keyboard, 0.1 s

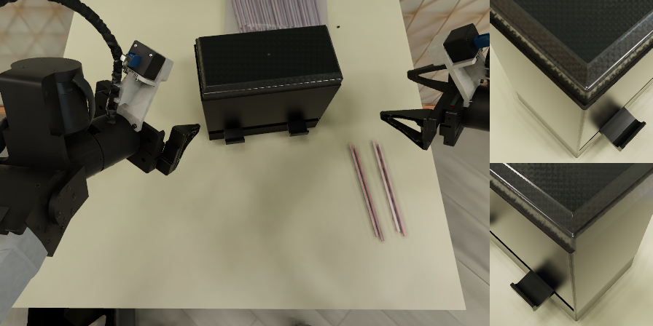R 255 434 286, -70 51 50, 59 3 81, 91. L -94 436 248, 48 58 66, 82 -1 -58, 91. Camera 641, 4 93 37, 100 -4 0

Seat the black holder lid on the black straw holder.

R> d1 f1 s1 L> a6 f4 s6 q1 x1
